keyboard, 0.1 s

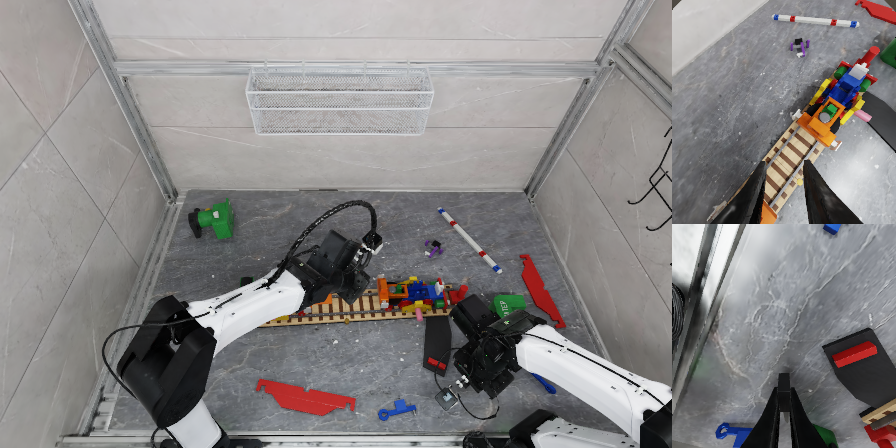R 297 836 263, 2 100 2, -58 0 82, 10. L 54 737 461, 43 74 52, 69 10 -72, 36. Camera 888, 1 77 64, 100 -1 0

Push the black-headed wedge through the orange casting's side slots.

R> d9 r4 w11 e2 x5 L> d5 f5 s5 i2 q3 l1 x1
